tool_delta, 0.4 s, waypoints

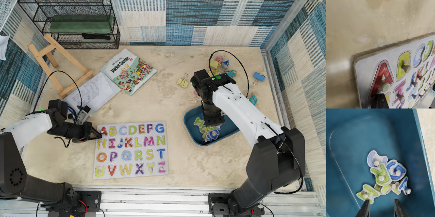R 191 695 250, 26 96 -5, 8 -7 -99, 28. L -281 773 207, 64 77 2, 77 -64 5, 0. Camera 791, -1 92 40, 100 1 0

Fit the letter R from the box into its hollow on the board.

R492499561501500501501 L494486505507497498500
